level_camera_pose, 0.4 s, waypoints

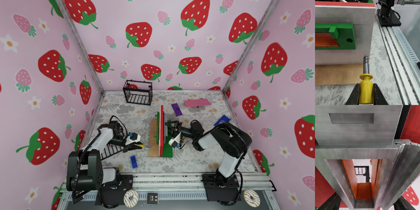R 59 720 397, -96 0 29, 0 -100 0, 72. L -97 731 278, 89 46 -7, -7 -2 -100, 18. Camera 878, 0 78 62, 100 0 0
R515680349404500529500400500072 L476683320589546493493498400018

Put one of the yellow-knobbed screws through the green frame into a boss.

R515680349404500529500400500031 L477681325593538496496499400003
